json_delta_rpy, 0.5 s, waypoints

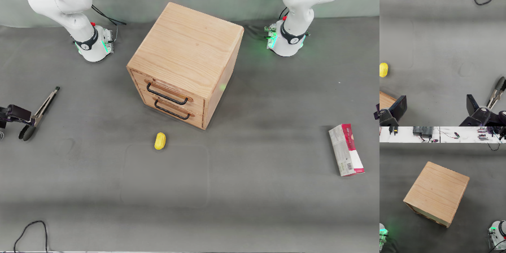R 595 20 424, -2 7 -100, 2 -100 -7, 88. Camera 848 541 1043, -34 -2 -94, 3 100 -3

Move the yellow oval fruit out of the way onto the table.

{"arm": {"position": {"x": 24.2, "y": 65.7, "z": -55.7}, "rotation": {"roll": 1.5, "pitch": 0.9, "yaw": 32.5}}}
